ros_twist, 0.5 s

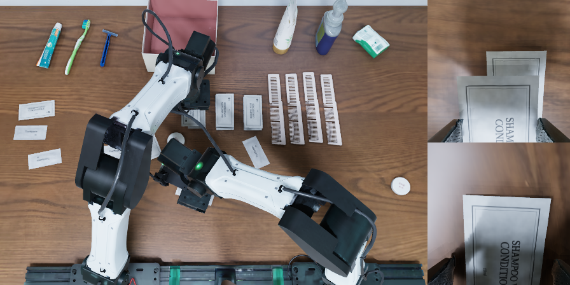R 206 72 14, 4 15 -99, 95 -31 -1, 61. L 424 87 53, 18 1 -98, 2 -100 -1, 46. Camera 30 35 891, 32 -1 -95, 0 -100 1

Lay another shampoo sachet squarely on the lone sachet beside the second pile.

right_twist: {linear: {x: 0.000, y: 0.000, z: 0.000}, angular: {x: 0.00, y: 0.00, z: 0.00}}
right_gripper: {position: 0.062}
left_twist: {linear: {x: 0.000, y: -0.010, z: -0.017}, angular: {x: 0.00, y: 0.00, z: -0.03}}
left_gripper: {position: 0.041}
